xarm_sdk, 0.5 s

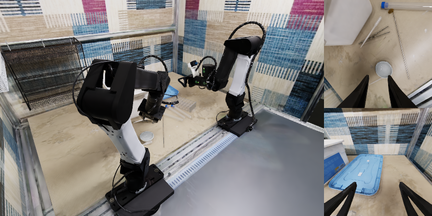R 367 -306 128, 99 3 -16, 3 -100 -2, 94. L 181 114 108, 42 -8 -91, -78 -55 -31, 41. Camera -327 460 564, 65 -54 -54, -64 -77 0
right.set_servo_cartesian([366.7, -305.9, 128.4, -171.3, -80.7, -6.8])
right.set_gripper_position(850)
left.set_servo_cartesian([180.7, 114.3, 107.9, -161.1, -16.7, -60.3])
left.set_gripper_position(369)

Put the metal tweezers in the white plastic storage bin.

right.set_servo_cartesian([366.7, -305.9, 128.5, -171.3, -80.7, -6.8])
left.set_servo_cartesian([198.2, 63.3, 80.3, -159.0, 10.1, -94.3])
left.set_gripper_position(360)
